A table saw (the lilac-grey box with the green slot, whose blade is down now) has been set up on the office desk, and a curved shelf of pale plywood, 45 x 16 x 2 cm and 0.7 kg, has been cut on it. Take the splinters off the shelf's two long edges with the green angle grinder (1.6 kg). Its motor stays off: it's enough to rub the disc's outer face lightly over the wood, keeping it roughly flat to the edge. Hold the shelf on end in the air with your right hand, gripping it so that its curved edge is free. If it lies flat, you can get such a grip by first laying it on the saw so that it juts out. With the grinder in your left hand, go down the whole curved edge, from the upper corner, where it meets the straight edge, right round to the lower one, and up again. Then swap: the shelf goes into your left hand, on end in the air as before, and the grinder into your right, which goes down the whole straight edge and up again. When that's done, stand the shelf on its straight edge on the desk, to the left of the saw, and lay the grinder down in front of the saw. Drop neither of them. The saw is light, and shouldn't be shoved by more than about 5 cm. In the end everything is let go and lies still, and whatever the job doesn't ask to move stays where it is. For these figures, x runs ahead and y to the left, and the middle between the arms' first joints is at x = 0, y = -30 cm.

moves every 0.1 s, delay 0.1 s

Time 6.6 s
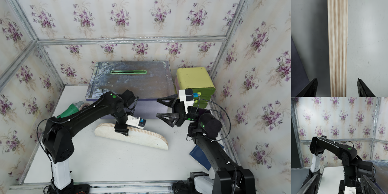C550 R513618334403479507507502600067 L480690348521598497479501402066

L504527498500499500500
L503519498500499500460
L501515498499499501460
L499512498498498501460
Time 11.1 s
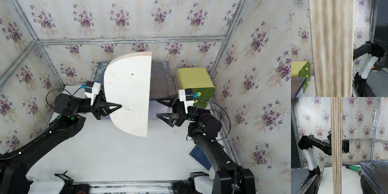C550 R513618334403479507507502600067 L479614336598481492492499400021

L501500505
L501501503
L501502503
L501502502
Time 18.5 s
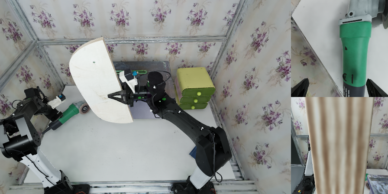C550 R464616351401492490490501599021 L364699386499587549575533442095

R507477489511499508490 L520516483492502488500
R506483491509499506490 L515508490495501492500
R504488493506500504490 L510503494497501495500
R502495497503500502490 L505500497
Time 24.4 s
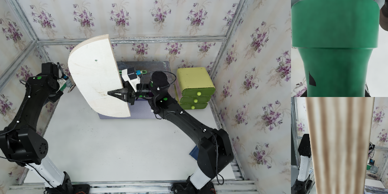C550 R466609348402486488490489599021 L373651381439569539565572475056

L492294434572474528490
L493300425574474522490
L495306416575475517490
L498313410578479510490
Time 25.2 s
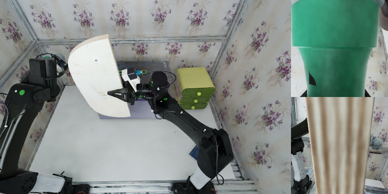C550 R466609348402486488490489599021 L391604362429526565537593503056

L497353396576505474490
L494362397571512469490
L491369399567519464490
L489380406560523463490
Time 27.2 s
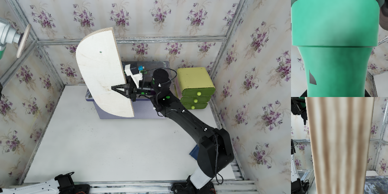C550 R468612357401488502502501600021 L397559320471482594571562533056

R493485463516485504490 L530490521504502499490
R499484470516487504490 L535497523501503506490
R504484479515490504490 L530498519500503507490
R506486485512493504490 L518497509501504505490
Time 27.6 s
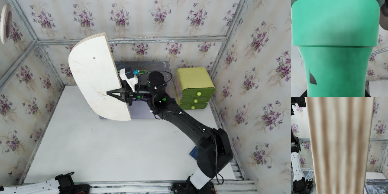C550 R464612351401488494494498600021 L400557323468481593575555538056

R506488489509495503490 L499491496504504500490
R505490493506497503490 L482487484507503494490
R503493497503499502490 L469486477508500490490
R502495499 L463486475507496487490
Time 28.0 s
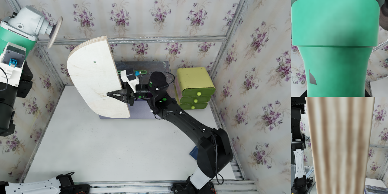C550 R465610348402486487488489599021 L413559331479481596568567529056

R501497501 L467489480506495487490
R501498501 L480492490503495490490
R500499502 L497496502501496494490
R500499501 L512500511
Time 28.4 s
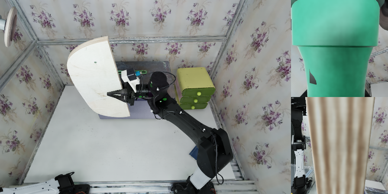C550 R466609347402486486488487598021 L398554320471477593576553537056

L526506519496502506490
L531509521495503511490
L529509519495504512490
L521507512496504510490
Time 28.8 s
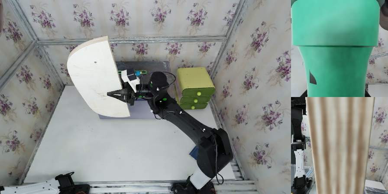C550 R466609347402486486488487598021 L399554322467478592577550540056

L508501501500504506490
R500498500 L492494491504503499490
R501498500 L483490486505500494490
R501497499 L473486481507498489490
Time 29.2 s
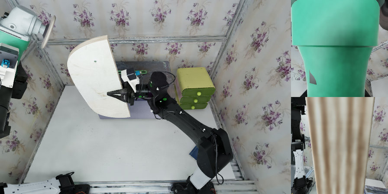C550 R465610348402486487489489599021 L411559330477481595568567530056

R501498498 L470486481507496487490
R500498499 L473487484506496487490
L483490491504496489490
L494495500502497492490
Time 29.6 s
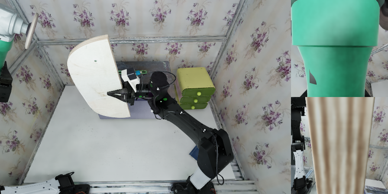C550 R466609348402486488489489599021 L404556324476478594572561533056

L503499505500498496490
L516503512
L522505515497502506490
L500500500500500500490
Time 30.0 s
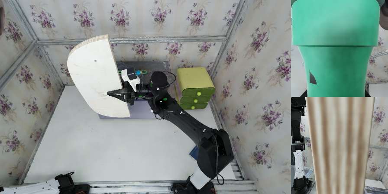C550 R466609348402485488489489599021 L397554321468478592577550539056

L500500500
L494498495
L490497492
L489497491502500498490
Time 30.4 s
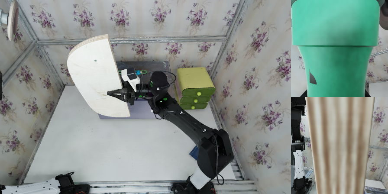C550 R466609348402485488489488599021 L401555324468479592576553538056

L489497491502501498490
L490497491502501498490
L490497491
L490497491
L491497492
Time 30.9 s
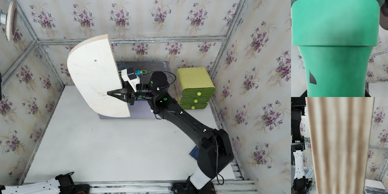C550 R466609348402485488489488599021 L400555323468479592576552538056

L495497495
L500498499
L504500503
L506501504
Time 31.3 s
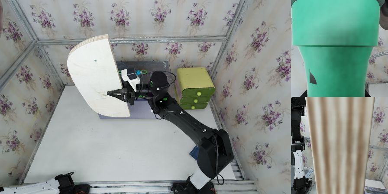C550 R466609348402485488489488599021 L397554320468478592578549539056

L507501505
L507501505
L506501504
L506501503
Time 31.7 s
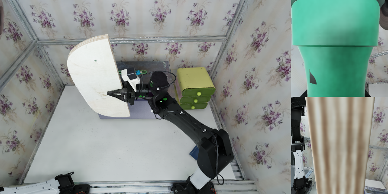C550 R466609348402485488489488599021 L397554321468478592577550539056

L503500502
hold
hold
hold
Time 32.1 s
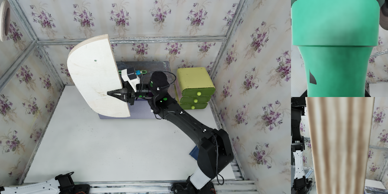C550 R466609348402485488489488599021 L398555322468478592576552538056

L499498498
L497498497
L495498497501499497490
L494498497501498497490
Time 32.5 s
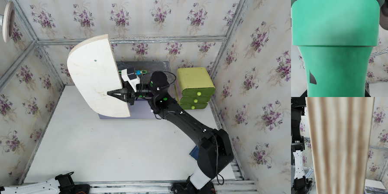C550 R466609348402485488489488599021 L400555322470478593576553537056

L494498496501498497490
L495498497501498497490
L494499497501498498490
L494501498500497498490
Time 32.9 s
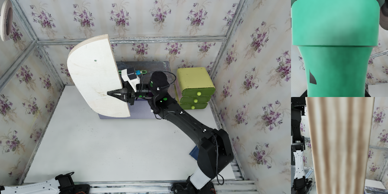C550 R466609348402485488489488599021 L399554322471477593578551537056

L497503500
L500503501
L503503503
L504502503
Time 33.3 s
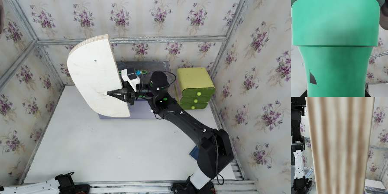C550 R466609348402485488489488599021 L397554321467478592578549539056

L505501503
L505501503
L506501503
L505500503
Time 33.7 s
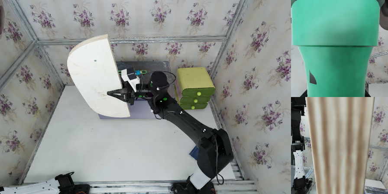C550 R466609348402486488489489599021 L397554321467478592577549540056

L505499502
L505498502
L504497500
L501496499
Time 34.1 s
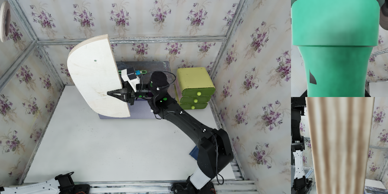C550 R466609348402486488489489599021 L398555322467479592576552539056

L497496497
L495496496
L494497496
L494498496
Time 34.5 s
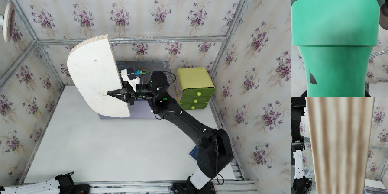C550 R466609348402486488489489599021 L400555322470478593577553537056

L493498496
L495498497
L494499497
L495499497
L496499497
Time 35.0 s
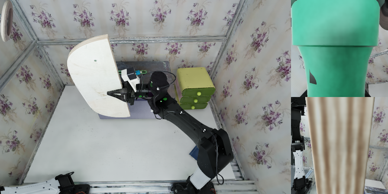C550 R466609348402485488489488599021 L399554322470478593577552538056

L498500499
L500501501500499500490
L502503503
L505504505
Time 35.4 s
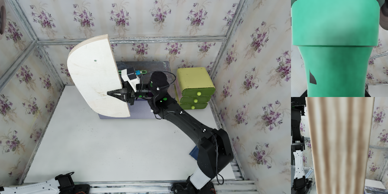C550 R466609348402485488489488599021 L398553321470477592578550538056

L506504505
L506504505
L506504505
L505504505498499502490
L506505505498500502490
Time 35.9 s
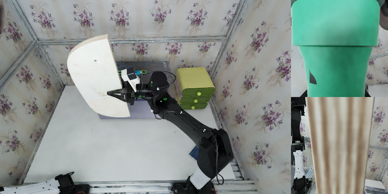C550 R466609348402485488489488599021 L398553321469476592578549539056

L506504505498500502490
L505504505498500502490
L503503503
L503502502
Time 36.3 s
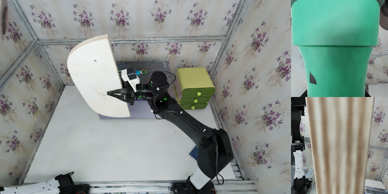C550 R466609348402485488489488599021 L398554322469477592577550539056

L502500501
hold
hold
L501497499
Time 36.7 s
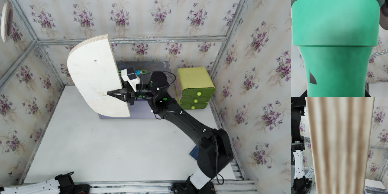C550 R466609348402485488489488599021 L399555322469478592576552538056

L500496498
L497495496
L496495496
L496495496
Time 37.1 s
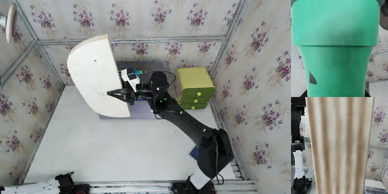C550 R466609348402485488489488599021 L400556323469479593576554537056

L509483500503501511490
L522471505505503523490
L538462511506502534490
L552458517508502540490
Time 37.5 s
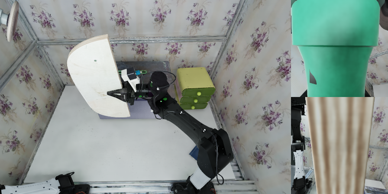C550 R466609348402485488489488599021 L402551323473474593571560538056

L565460521509501545490
L572463522509501548490
L570463519509499545490
L562462513509497539490
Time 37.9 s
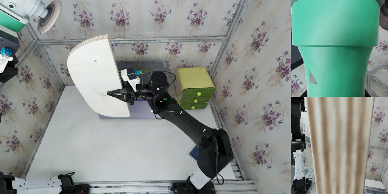C550 R466609348402485487489488599021 L419540330485462591542581541056

L533471500505499527490
L503480488501500516490
L465494480498495507490
L439503478496490500490
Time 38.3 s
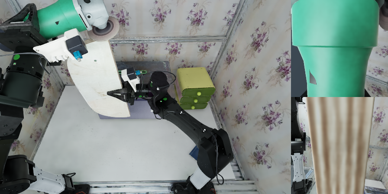C550 R466609348402486487489488599021 L443538338503461592509592539056

L425520481495487489490
L423536486493486480490
L428551489492487468490
R502496499 L436560493491487460490
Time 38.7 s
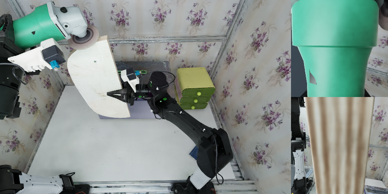C550 R465610348402486487488489599021 L427543333496464593510593537056

R502496499 L448569497494490451490
R502496499 L456575499497491445490
R501497499 L467580500502494438490
R501497499 L474582501506496433490
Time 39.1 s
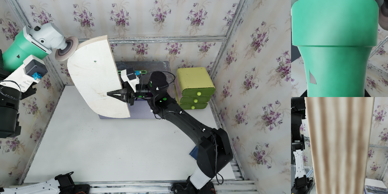C550 R465610348402486487488489599021 L413564332477476594543585532056

R501497499 L487584505509498433490
R501498499 L497583508511499435490
L503578509511499443490
L504570507510499450490
